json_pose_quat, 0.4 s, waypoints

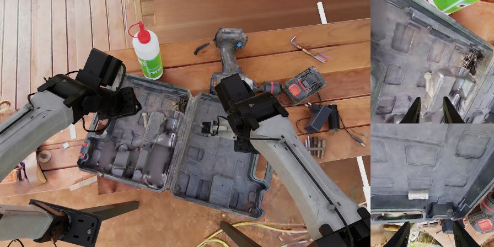R 337 -142 96, 15 -28 -95, 99 10 12, 57. L 342 185 90, 24 -30 -92, 30 -88 36, 30. Camera 157 -1 769, 25 5 -97, 22 -98 0
{"right": {"position": [0.337, -0.142, 0.096], "rotation": [0.149, 0.669, 0.726, -0.053], "gripper": 0.057}, "left": {"position": [0.342, 0.185, 0.090], "rotation": [0.171, 0.966, 0.170, 0.092], "gripper": 0.030}}

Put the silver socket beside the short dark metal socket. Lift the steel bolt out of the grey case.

{"right": {"position": [0.332, -0.129, 0.092], "rotation": [0.158, 0.661, 0.731, -0.066], "gripper": 0.058}}
